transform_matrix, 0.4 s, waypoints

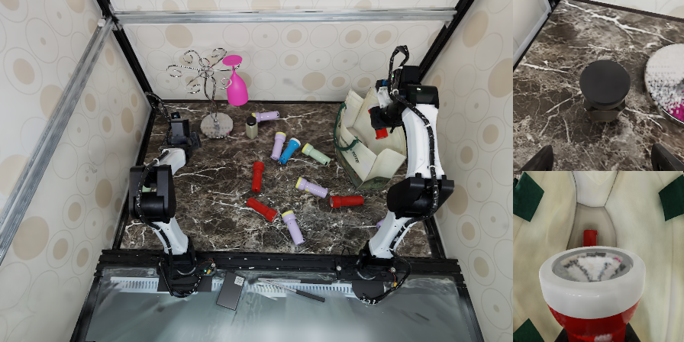R 420 -333 263, 42 -3 -91, 14 -99 10, 34. L 461 363 96, 70 24 -67, 32 -95 -1, 76. Camera -178 44 985, 49 3 -87, 3 -100 -2
right matrix: 0.897 0.139 0.419 0.420 0.167 -0.986 -0.030 -0.333 0.409 0.096 -0.908 0.263; gripper: 0.034
left matrix: 0.640 0.320 0.699 0.461 0.207 -0.947 0.244 0.363 0.740 -0.011 -0.672 0.096; gripper: 0.076

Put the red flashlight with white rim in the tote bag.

right matrix: 0.981 0.144 0.133 0.440 0.151 -0.987 -0.047 -0.339 0.125 0.066 -0.990 0.124; gripper: 0.000
left matrix: 0.628 0.313 0.712 0.513 0.202 -0.950 0.239 0.379 0.751 -0.006 -0.660 0.063; gripper: 0.077
